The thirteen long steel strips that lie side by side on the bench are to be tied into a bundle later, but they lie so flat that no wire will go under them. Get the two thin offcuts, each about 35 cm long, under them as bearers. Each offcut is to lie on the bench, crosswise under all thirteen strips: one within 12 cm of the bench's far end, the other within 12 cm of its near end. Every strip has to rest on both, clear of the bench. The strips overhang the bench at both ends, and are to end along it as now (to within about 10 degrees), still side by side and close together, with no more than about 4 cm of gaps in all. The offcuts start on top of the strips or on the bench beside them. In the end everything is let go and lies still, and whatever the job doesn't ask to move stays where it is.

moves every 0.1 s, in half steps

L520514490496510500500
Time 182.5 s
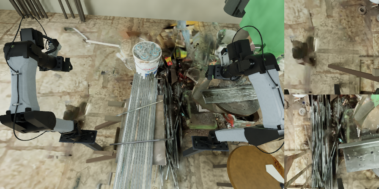C559 R595640363500588547600501497092 L397638370502587549600498499093

L540528482491518500500
L574554463484534501489
L599566448480548504489
L610572438481554506487
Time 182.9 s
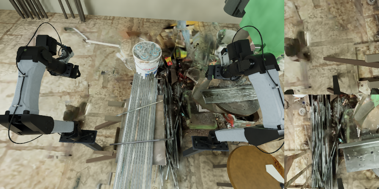C559 R595640363500588547600501497092 L410648365511592539598497481080

L610574438480556508492
L607576441481554511489
L607576445483554512492
L604576446484552514488
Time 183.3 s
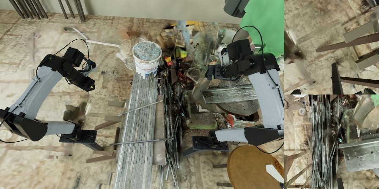C559 R595640363500588547600501497092 L430660355517596522585497448066

L602578445484550514491
L601582447482548518488
L602586445481548520492
L602584445485548522489
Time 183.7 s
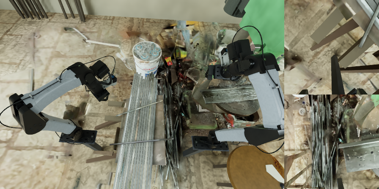C559 R595640363500588547600501497092 L449674346513599507565497424051

L601584445487548522492
L586574451489542522491
L573566460493536519494
L554542475497526512495
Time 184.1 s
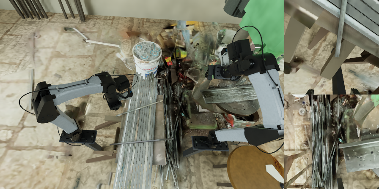C559 R595640363500588547600501497092 L464687337501600497544497410040

L542524487499520506500
L530504499504512500500
L522494504506508496500
L517490506506504496500
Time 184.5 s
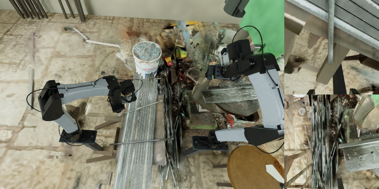C559 R595640363500588547600501497092 L466690336498600496540497408038

L514490507504504495500
L514490507504504495500
L514492507504504495500
L513494506
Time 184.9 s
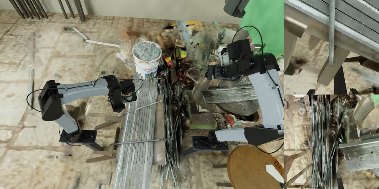C559 R595640363500588547600501497092 L468689336500600497539498408038

L507496504
hold
hold
hold
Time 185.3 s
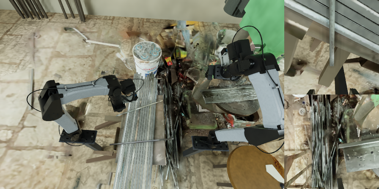C559 R595640363500588547600501497092 L468689337500600498538498408038

hold
L504532502
L507564504
L499594497497502505500
L483610489492502512500
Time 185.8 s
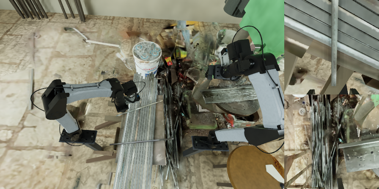C559 R595640363500588547600501497092 L473697339505600501538499407038

L479590488492502512500
L476570486493500510500
L476550486496500509500
L478544487496500507500
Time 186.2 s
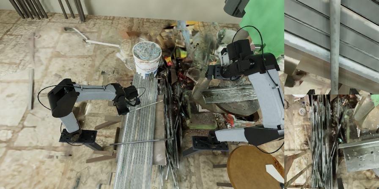C559 R595640363500588547600501497092 L473707339503600500537499407038

L478538487495500506500
L476534486494500508500
L476526486494500508500
L478520487495498506500
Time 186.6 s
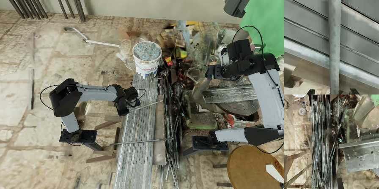C559 R595640363500588547600501497092 L473710339503600500536499407038

L478518487495498506500
L478516487495498506500
L478516487495498506500
L478516487495498506500
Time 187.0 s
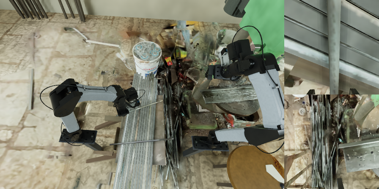C559 R595640363500588547600501497092 L471711338501600499537499407038

L484512492
L491506496
L495504497
L496502500
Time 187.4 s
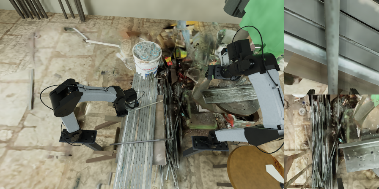C559 R595640363500588547600501497092 L470712337500600498537498407038

hold
hold
hold
L500500500500500500463
L500500500500500500463
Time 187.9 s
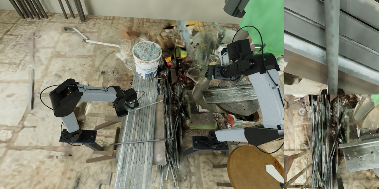C559 R595640363500588547600501497092 L470712337500600498537498407010

L500500500500500500488
L500500500500500500494
L500500500500500500493
L500500500500500500493
L500492500
L500484500
L502470501
L504454502
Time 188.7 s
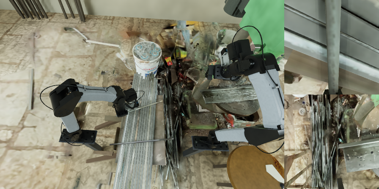C559 R595640363500588547600501497092 L469711337498600497537498407008

L507442504
L513434506505500494493
L519438511507500490493
L526440515509500487493
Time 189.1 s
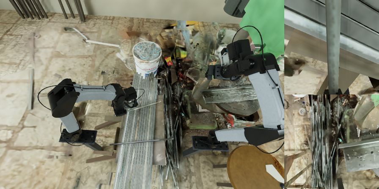C559 R595640363500588547600501497092 L467706336494600495537497407008

L526450515509500487493
L524460514509500487493
L522466515508500488493
L521466512506500487493
L522466513506500487493
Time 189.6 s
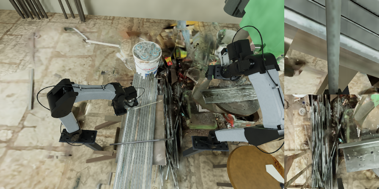C559 R595640363500588547600501497092 L468704336495600495537497407008

L522466513508500488493
L519472511507500490493
L508484506504500493493
L501494503
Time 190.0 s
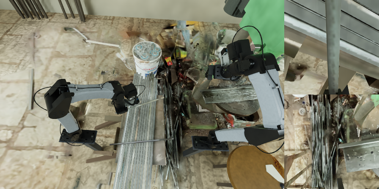C559 R595640363500588547600501497092 L470700338500600498537498407008

hold
hold
hold
L490500520500496500493
L482500540500490500493
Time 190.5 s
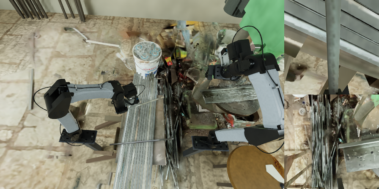C559 R595640363500588547600501497092 L470700339500600498538498407008

L467500577500482500493
L454500602500478500493
L448504615499476502493
L446514614496478505493
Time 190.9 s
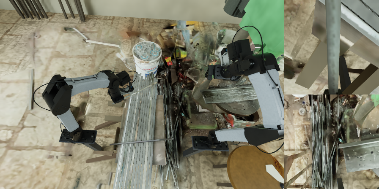C559 R595640363500588547600501497092 L462698356503600501552499415008

L446518611495478506493
L446518611496478505493
L446516614496478505493
L446516614496478505493
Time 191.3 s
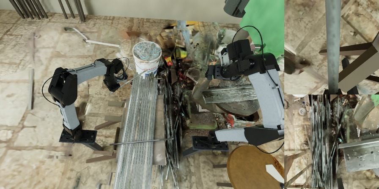C559 R595640363500588547600501497092 L453698376502600500566499424008

L446518614496478503493
L445522613495476502493
L453548591493482505493
L464576569490486506493
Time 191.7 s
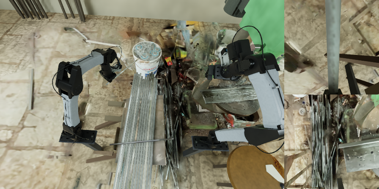C559 R595640363500588547600501497092 L445699394502600501576499435008

L480600532487494509493
L490610511487498509493
L495594502489500508493
L493582492488500507493
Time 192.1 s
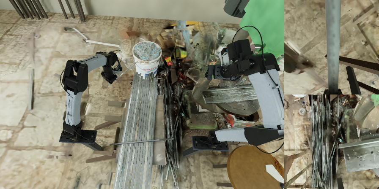C559 R595640363500588547600501497092 L444711399500600498577499436008

L492568485488500507493
L491562482488500507493
L489552481490500506493
L489546481490500506493
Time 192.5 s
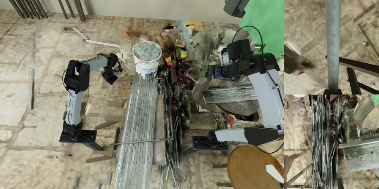C559 R595640363500588547600501497092 L444715399499600497577499436008

L488544479488500505493
L488542479488500505493
L488540479488500505493
L490542480488500505493
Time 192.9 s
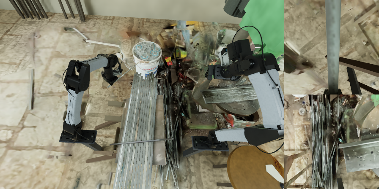C559 R595640363500588547600501497092 L443716398498600496577498436008

L491536482491500505493
L495520488494500504493
L497506496
hold
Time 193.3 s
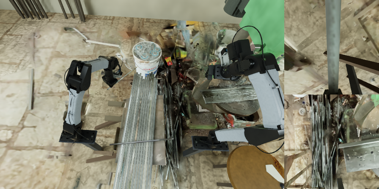C559 R595640363500588547600501497092 L443720397497600492577498436008

R486518506497488501500 L509498500500508500493
R471534515496476500500 L520498496501516498493
R444566524489454499489 L536498495501532498493
R422588531486436497489 L552498490501546498493
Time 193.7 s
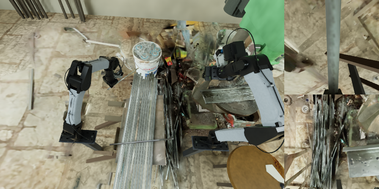C559 R591646367496589545600501508084 L444720396496600492572497430008

R406604532480422495487 L563496489501554498493
R403606530481416493492 L566494492504556497493
R401604530484414492488 L565492499504558495493
R404602529486412493492 L566488501505558494493
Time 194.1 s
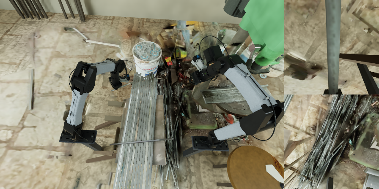C559 R577664373484594531589500545068 L454721392495600492550496413008

R404602529487412491489 L567488504506558492493
R404602529487412491492 L568488502506558492493
R404600529489412490488 L568488502505558489493
R402592537494412490492 L571488501505558489493
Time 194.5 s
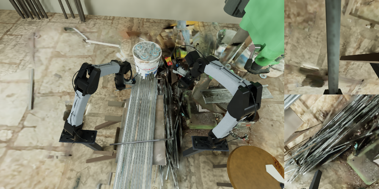C559 R563684376482598511563503578053 L462721391495600495524496403008

R400580545501412494489 L564488502503552488493
R399578547503412495492 L560488500503546488493
R411568541503420495491 L550488502503534490493
R422560537504428495495 L543488503501526489493
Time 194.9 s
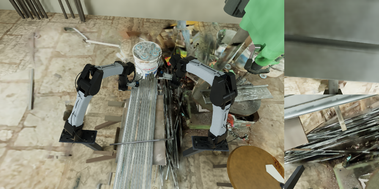C559 R550700382484599501527503596040 L468721390496600496503496400008

R440538526505446498500 L536490504501518489493
R455524518504458500500 L527490504500512491493
R471506513504474500500 L525490503500508491493
R482498509504484502500 L525488503500504491493
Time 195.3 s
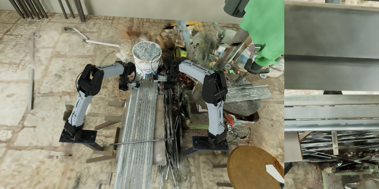C559 R545705385485599499509502600039 L469721391496600496498496400008

R486496506504490502500 L525488503500504491493
R488496505502492501500 L525488503500504491493
R488496505502494501500 L521490499499504493493
R488496505502494501500 L512494497
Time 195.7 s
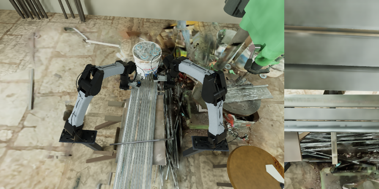C559 R544705386485599499507502600039 L472720391499600497497497400008

R490498502 L507498499
R494500499
hold
hold
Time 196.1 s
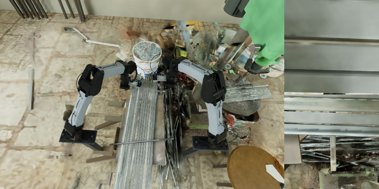C559 R543705386485599499505501600039 L473720391500600497496497400008

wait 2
R497520501
R493542501
R492560498
R495574491
R501574485493500496500
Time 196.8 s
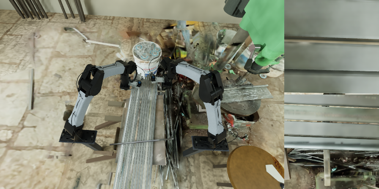C559 R541712388484599501504499600039 L473720391500600497496497400008

R503566486493500496500
R503554486495502497500
R503546486
R503538484
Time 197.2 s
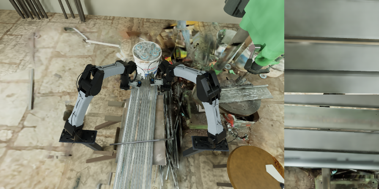C559 R540718388484599501503500600039 L473720391500600497496497400008

R505534485495502497500
R507528486495502497500
R507524486495502497500
R507520486
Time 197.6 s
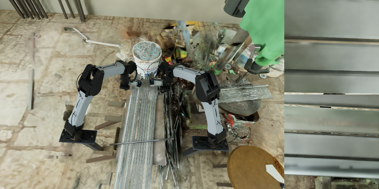C559 R540720387484599500503500600039 L473720391500600497496497400008

R507518486
R507518486
R507518486
R505512489
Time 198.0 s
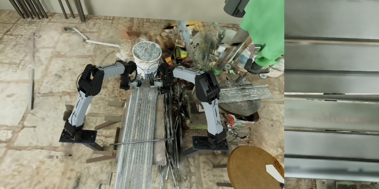C559 R541721386485599499503501600039 L473720391500600497496497400008

R503506495
R502504496
hold
hold
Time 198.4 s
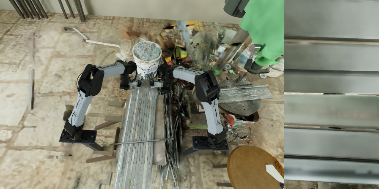C559 R541722385486599498504502600039 L473720391500600497496497400008

hold
hold
hold
hold
R499498502500500500461
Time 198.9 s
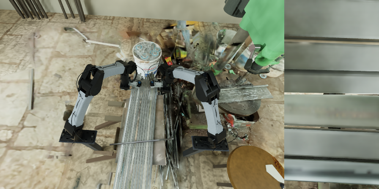C559 R541722385485599498504502600026 L473720391500600497496497400008

R499498502500500500461
R499498502502500501487
R499498502500500500493
R500498500500500500493
R499498502500500500493
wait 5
R499498502
R498496504
R498498504
R498498504
R498496504
R498498504
R498496504
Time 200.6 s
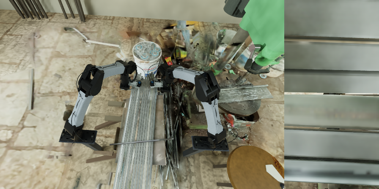C559 R541722385485599499504502600008 L472720391500600497496497400008

R498498504
R497488496 L499490493
R497480492 L499482488
R496466485 L498466481
R495452478 L497452474
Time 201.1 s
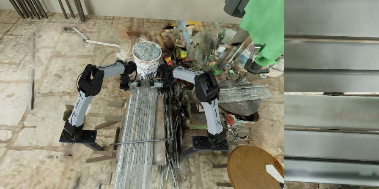C559 R541722384485599497504504600008 L472720390500600495496495400008

R496440476 L497438470
R497428474508500502493 L499428470507498499493
R499436466509500500493 L499434462507500499493
R498446454 L499444453
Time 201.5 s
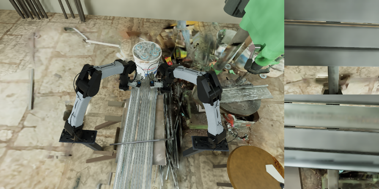C559 R540718380485599496504505600008 L471715386499600494496494400008

R496448445506502501493 L499446444506500496493
R496448445510502503493 L497446443509500495493
R495450442510502503493 L498450441509500495493
R496454427 L497452425
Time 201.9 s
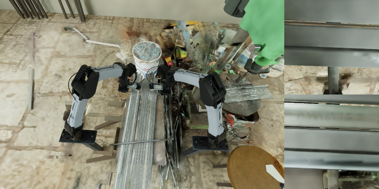C559 R539716377487599502504498600008 L471713382499600501496501400008

R493458410 L495458406
R490468393491500505493 L494466390490500497493
R489476381485506504493 L494476395488504497493
R491474413495504506493 L495472420
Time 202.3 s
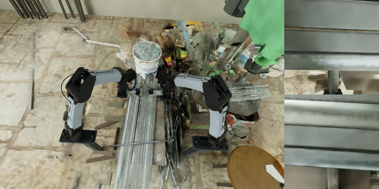C559 R538715364488599500503500600008 L470713369497600496497496400008

R492476425498504508493 L497468429501502494493
R493476432498502508493 L498468437504500493493
R495476442499502506493 L499468448504500493493
R496480454499504506493 L500474460504500493493
